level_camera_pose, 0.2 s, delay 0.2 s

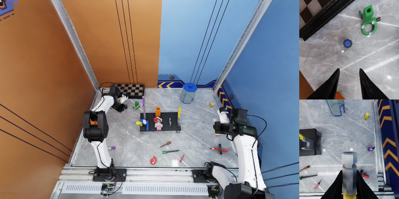R 411 699 361, 2 85 52, 100 0 -4, 28. L -239 810 584, 8 94 32, 83 12 -54, 46. Camera 897, -1 77 64, 100 1 0
R603675340502585552600500496028 L440703396508594532583512446046

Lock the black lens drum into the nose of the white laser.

R602672341502583555600500497000 L445705406505597525598500482046
